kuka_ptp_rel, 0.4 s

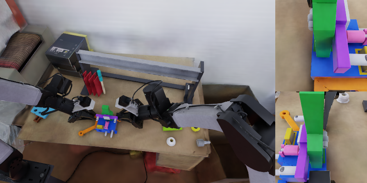R joints 51 124 72 16 -36 -26, 257 82 49, -4 88 -48, 100 6 2, 20. L joints -15 96 35 -5 51 61, 249 203 20, 4 -81 -59, -100 -5 -1, 15. Camera -49 -39 673, 57 10 -81, 17 -99 0

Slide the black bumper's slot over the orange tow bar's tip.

R: PTP_REL {A1 -0.06, A2 -0.06, A3 -0.11, A4 0.01, A5 -0.10, A6 0.00}
R: GRIP(6.2)
L: GRIP(0.3)
